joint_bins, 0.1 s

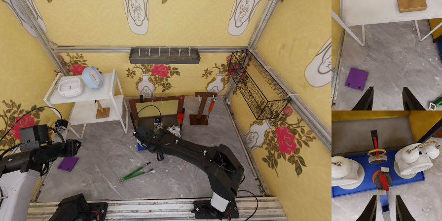R joints 53 102 79 -49 31 51, 303 -46 128, 58 -10 -81, -6 -99 8, 26. L joints 15 51 57 -58 9 11, 236 345 215, 62 0 -78, 2 -100 1, 44. Camera -63 -63 801, 65 -2 -76, -2 -100 1

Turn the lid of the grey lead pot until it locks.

128 128 128 128 128 128 71 128 128 128 128 128 128 122
